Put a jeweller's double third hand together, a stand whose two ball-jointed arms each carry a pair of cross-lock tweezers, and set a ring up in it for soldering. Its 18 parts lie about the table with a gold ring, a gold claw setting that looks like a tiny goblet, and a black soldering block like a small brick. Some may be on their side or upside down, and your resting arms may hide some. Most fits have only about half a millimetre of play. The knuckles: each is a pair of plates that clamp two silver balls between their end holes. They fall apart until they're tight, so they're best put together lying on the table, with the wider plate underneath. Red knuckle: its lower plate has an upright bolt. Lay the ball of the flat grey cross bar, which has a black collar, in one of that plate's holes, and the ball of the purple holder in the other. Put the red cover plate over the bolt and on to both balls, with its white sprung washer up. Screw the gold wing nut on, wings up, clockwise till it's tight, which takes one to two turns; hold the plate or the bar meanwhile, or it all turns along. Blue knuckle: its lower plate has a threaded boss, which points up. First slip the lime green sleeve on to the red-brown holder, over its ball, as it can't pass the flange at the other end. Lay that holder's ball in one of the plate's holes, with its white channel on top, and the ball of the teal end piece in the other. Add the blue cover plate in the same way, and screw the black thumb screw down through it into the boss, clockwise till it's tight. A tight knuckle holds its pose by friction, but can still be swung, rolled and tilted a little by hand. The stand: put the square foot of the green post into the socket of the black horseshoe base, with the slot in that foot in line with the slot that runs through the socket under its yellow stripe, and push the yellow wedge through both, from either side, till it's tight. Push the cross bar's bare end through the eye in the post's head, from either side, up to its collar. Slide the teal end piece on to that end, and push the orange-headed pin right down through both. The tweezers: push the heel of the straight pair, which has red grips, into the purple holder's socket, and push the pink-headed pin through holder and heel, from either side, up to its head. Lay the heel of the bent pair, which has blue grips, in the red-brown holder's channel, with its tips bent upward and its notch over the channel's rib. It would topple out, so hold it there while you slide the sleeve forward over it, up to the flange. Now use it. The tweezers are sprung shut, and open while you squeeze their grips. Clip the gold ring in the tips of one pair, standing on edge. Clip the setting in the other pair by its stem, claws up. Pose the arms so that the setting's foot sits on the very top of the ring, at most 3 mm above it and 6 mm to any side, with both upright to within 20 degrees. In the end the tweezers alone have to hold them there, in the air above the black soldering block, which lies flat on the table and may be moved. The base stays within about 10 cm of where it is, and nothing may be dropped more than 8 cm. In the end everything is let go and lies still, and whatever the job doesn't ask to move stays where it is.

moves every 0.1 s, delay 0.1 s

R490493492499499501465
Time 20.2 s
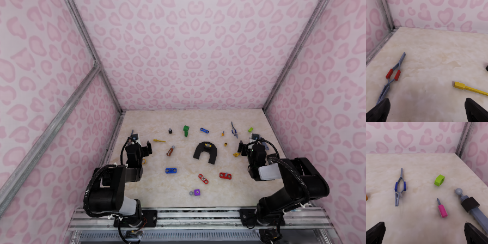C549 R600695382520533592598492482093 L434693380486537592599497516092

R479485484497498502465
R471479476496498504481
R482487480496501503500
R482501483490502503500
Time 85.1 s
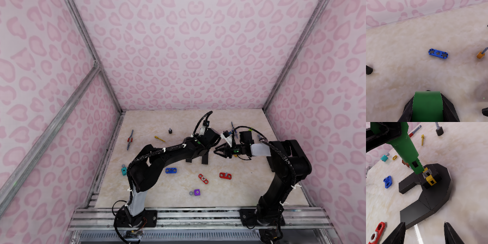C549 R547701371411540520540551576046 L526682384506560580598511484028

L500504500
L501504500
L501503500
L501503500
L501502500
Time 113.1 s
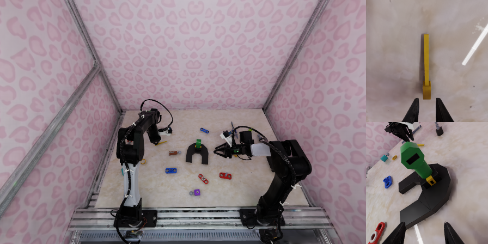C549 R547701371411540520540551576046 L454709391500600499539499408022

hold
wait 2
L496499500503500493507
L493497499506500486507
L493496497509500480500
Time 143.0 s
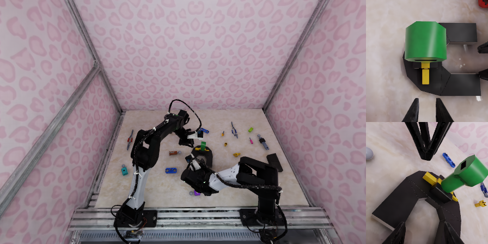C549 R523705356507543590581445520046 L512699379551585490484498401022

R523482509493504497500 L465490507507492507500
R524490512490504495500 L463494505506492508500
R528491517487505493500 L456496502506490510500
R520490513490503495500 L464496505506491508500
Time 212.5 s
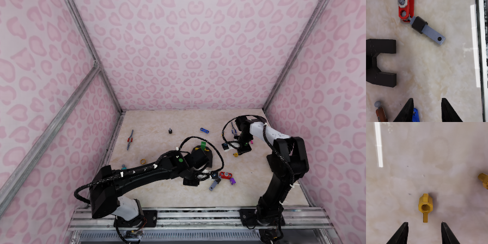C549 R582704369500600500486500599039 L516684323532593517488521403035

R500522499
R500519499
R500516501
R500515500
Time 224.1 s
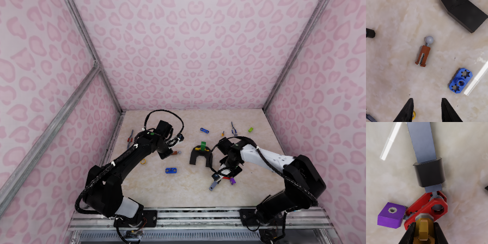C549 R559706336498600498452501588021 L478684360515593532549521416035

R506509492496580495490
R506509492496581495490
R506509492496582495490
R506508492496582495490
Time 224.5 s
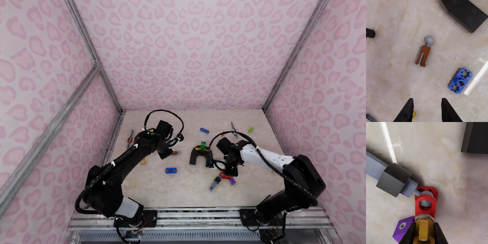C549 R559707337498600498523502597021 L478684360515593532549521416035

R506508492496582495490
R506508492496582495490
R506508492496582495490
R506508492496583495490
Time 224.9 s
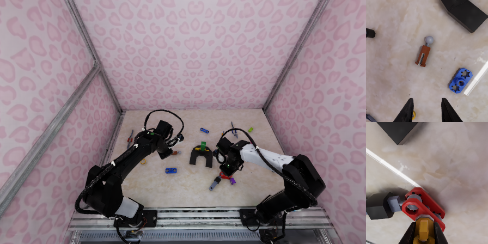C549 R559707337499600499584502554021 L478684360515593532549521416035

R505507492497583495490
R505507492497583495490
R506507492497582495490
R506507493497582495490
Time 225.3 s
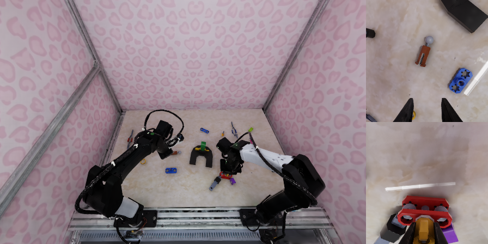C549 R560707337499600499598501480021 L478684360515593532549521416035

R506507493497582495490
R506506493497582495490
R506506493497582495490
R504504496498560497490
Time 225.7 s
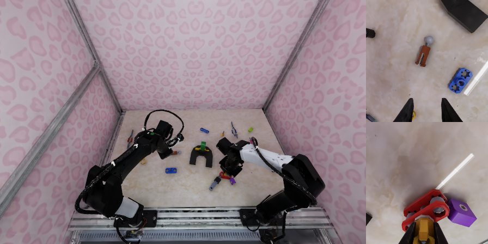C549 R560707337500600498557499418021 L478684360515593532549521416035

R502501499500538499490
R502501499500521499540
R502501498500511499540
R502501499500507499540
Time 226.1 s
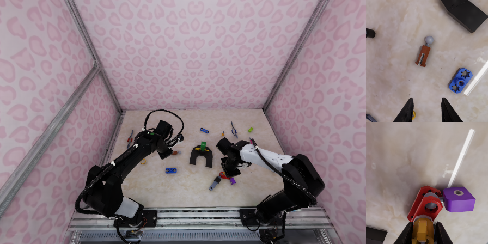C549 R560708336500600497522497402043 L478684360515593532549521416035

R500497503502504500511
R499496504503503500505
R499495504503502500500
R500495504503502500500
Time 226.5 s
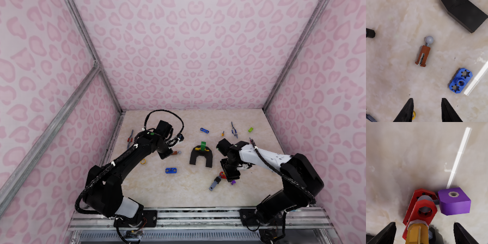C549 R561709335500600495518495402068 L478684360515593532549521416035

R500496505503501500500
R500493505
R500490504
R500490504503477501500
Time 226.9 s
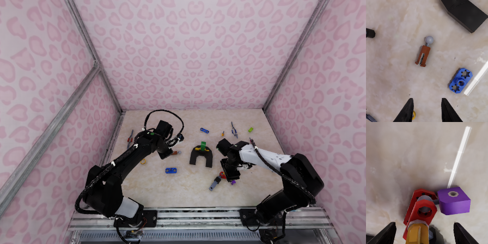C549 R561708335500600495517495402068 L478684360515593532549521416035

R500491504502455502500
R500493504502436502500
R500494504502425502500
R499494503502420502500
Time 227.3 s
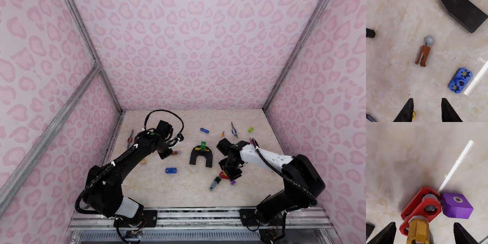C549 R561708335500600496552497414068 L478684360515593532549521416035

R499494503502417502500
R499494504502416502500
R499494505503416503500
R498494505503415503500
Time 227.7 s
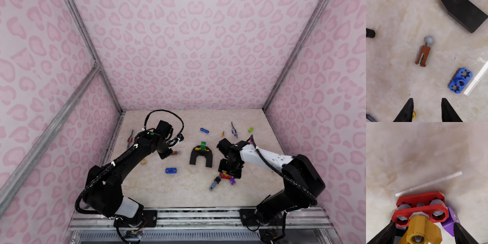C549 R561707335500600496596499473068 L478684360515593532549521416035

R498495505503415503500
R498495505503415503500
R498495505503415503500
R497495505502415503500
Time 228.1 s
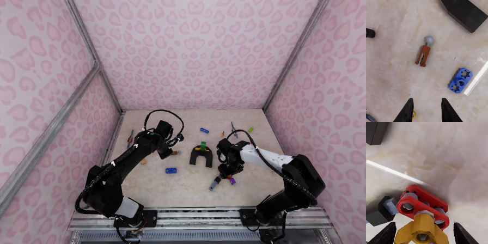C549 R560707335500600496587502548068 L478684360515593532549521416035

R497494505502415504500
R497494504502415504500
R496495504502415504500
R496495504502437503500
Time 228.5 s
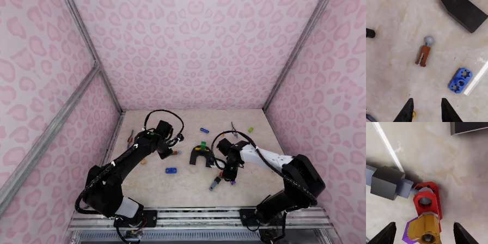C549 R560707335501600496528504596068 L478684360515593532549521416035

R496495504502460503500
R496495504501478503500
R496494504501488503500
R495494503501492503500
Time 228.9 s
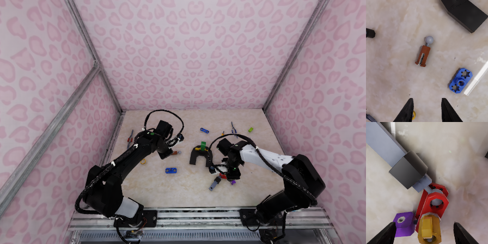C549 R560707335501600496489504599068 L478684360515593532549521416035

R495495503501495502500
R496495502501497502500
R497496501
R498498500
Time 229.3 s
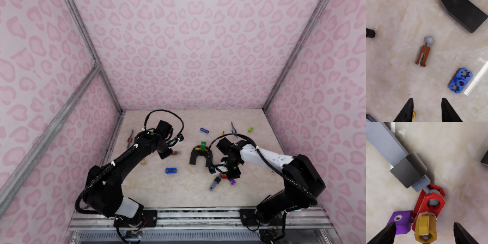C549 R560706336500600498483502599068 L478684360515593532549521416035

R498499499
hold
hold
hold
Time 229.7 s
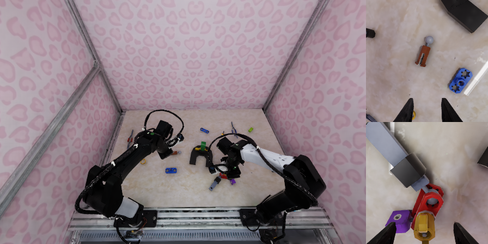C549 R560706337500600498483502598068 L478684360515593532549521416035

hold
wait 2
R499503500502500500500
R497505501503500500500
R497505501503500500500
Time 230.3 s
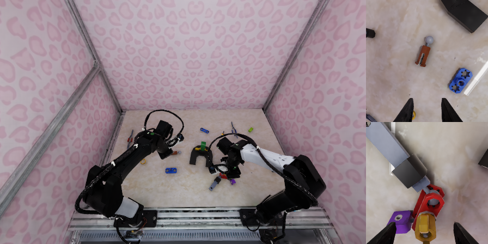C549 R559706336499600498483502598068 L478684360515593532549521416035

R499505500
R501505499502500499460
R502505499501501498460
R502505498501500498460
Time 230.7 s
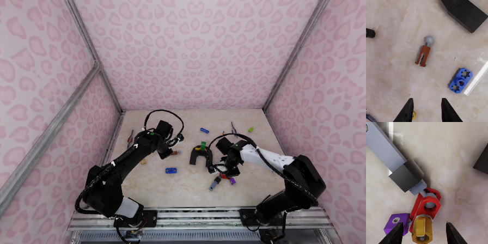C549 R558706337498600499483500598040 L478684360515593532549521416035

R503505499501500498471
R503504499501500498480
R503504500501500498481
R503504499500500498481
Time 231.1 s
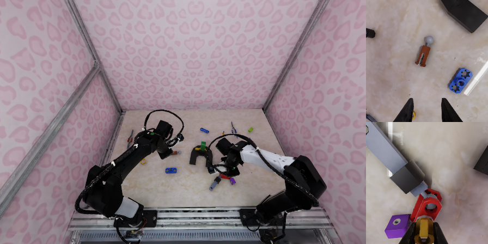C549 R558706337498600500483500598021 L478684360515593532549521416035

R504507497499500498490
R505510495497500497490
R506512493496500497490
R506512493496500496490
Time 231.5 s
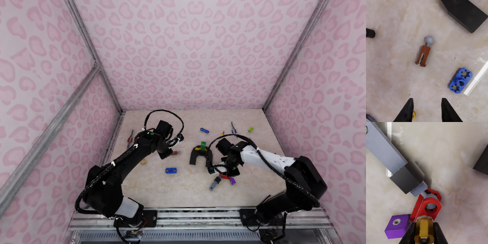C549 R558706337498600501483499598021 L478684360515593532549521416035

R506512493496523496490
R506512493496546497490
R506512493496565497490
R506512493496575497490
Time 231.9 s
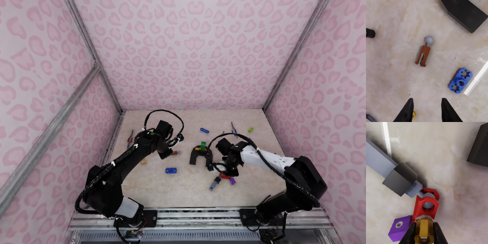C549 R558706337498600502506498600021 L478684360515593532549521416035

R506512493495580497490
R506511492495582497490
R506512491495583498490
R506512491495584498490
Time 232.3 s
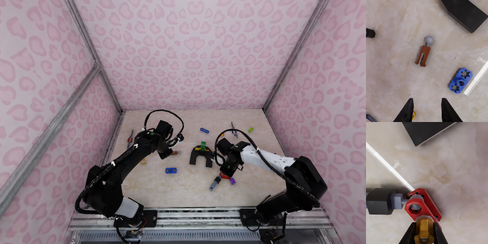C549 R559706338499600503572498570021 L478684360515593532549521416035

R506512490495585498490
R505512490494585499490
R504512490494585499490
R504511490494585499490
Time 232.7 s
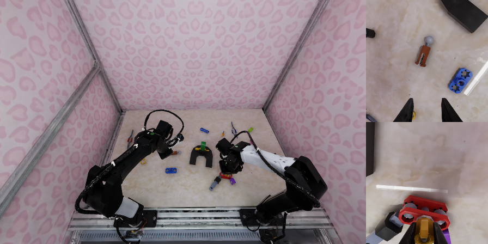C549 R560706338501600504600499498021 L478684360515593532549521416035

R501507492495563501490
R498503495496540503490
R497503495496521502490
R497503495496511502490
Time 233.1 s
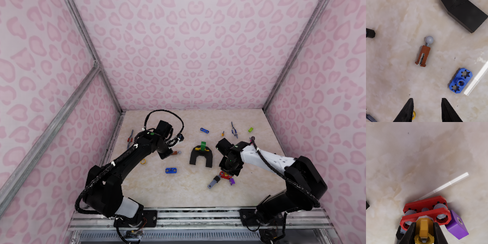C549 R561706338502600504583501445021 L478684360515593532549521416035

R497503495496507502490
R497503495496504502490
R497503495496503502490
R497503495496502502490
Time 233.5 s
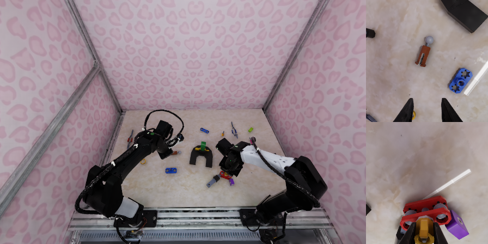C549 R561706338502600505580501439021 L478684360515593532549521416035

R497503495496501502490
R497503495496501502490
R497503495496500502490
R497503495497500502490
R497503495497500502490
R497503495497500501490
R497503495497500501490
R497503495497500501540
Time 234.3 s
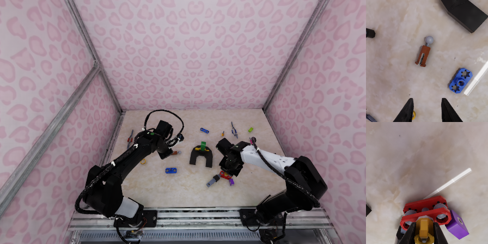C549 R561706338502600504578501438021 L478684360515593532549521416035

R497503495497500501540
R498502496497499501540
R500497502501499500511
R501496505503499499505
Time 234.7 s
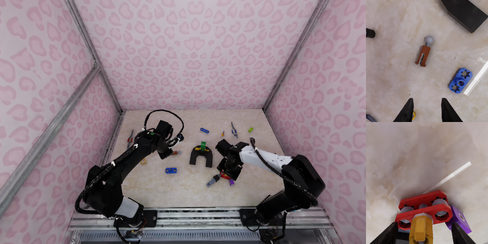C549 R559708335499600498578500437066 L478684360515593532549521416035

R502496505503499499500
R502496505503499499500
R502496505503499499500
R502496505503499499500
R501496504
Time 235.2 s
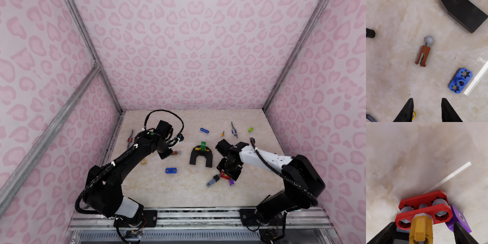C549 R559708335500600499578500437068 L478684360515593532549521416035

R501493504
R500491503
R499492502501477500500
R500496501500455500500
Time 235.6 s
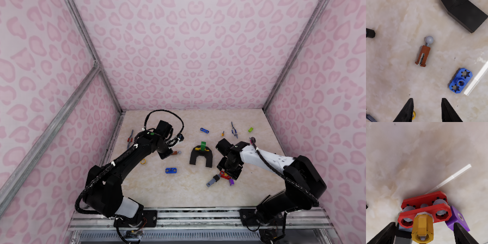C549 R560707336500600501579501439068 L478684360515593532549521416035

R500498500500436499500
R500499500500427499500
R499499500500422499500
R499499501500420499500
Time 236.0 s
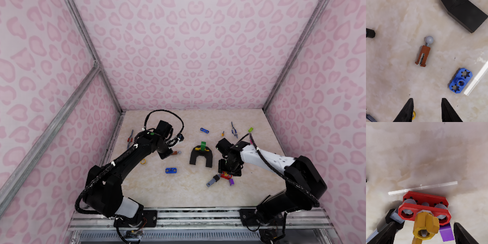C549 R560706337500600501600500491068 L478684360515593532549521416035

R499499501500419500500
R498499501500418500500
R498499501500418500500
R497499501500418500500
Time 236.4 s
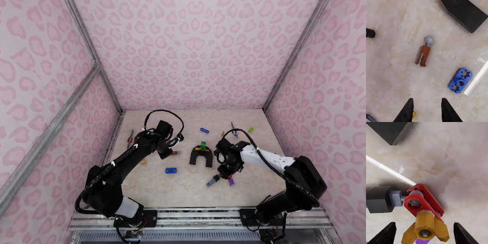C549 R560706337501600501578499563068 L478684360515593532549521416035

R497499500499418501500
R497499500499418501500
R496499500499418501500
R496499500499418501500
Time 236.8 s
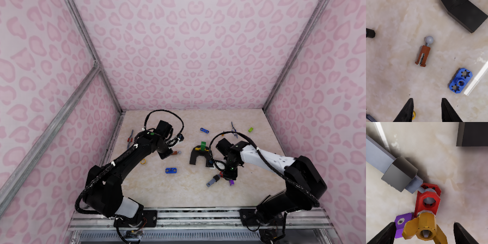C549 R559706337501600501511499599068 L478684360515593532549521416035

R496499500499418501500
R496499500499418501500
R496499500499440501500
R496499500499463502500
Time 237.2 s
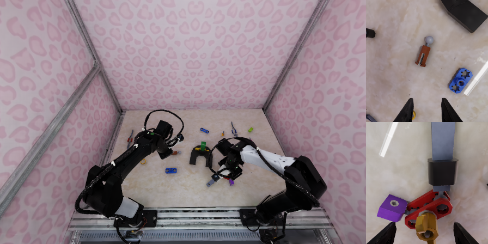C549 R560706336502600501439501579068 L478684360515593532549521416035

R496499500499481502500
R496499499499490502500
R496499499499495502500
R496499499499497503500
